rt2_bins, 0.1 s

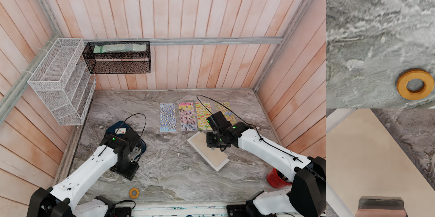R 290 -178 120, 38 1 -93, -5 -100 -3, 30. L 151 223 109, -3 1 -100, -44 -90 1, 56. Camera -108 68 874, 63 -1 -78, -2 -100 -1

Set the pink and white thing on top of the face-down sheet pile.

0 128 128 128 128 128 128 186 121 126 125 128 128 137 79
